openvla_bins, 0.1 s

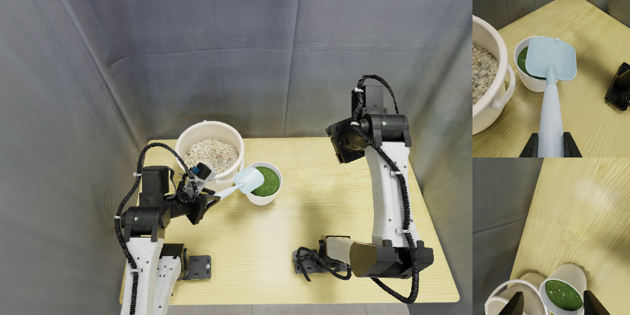R 276 -37 772, -3 7 100, 37 93 -6, 51. L -61 106 756, 72 -8 69, 61 55 -57, 21. Camera 941, -1 -51 -86

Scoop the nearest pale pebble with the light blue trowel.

127 128 128 129 128 127 140 130 132 132 128 127 127 0
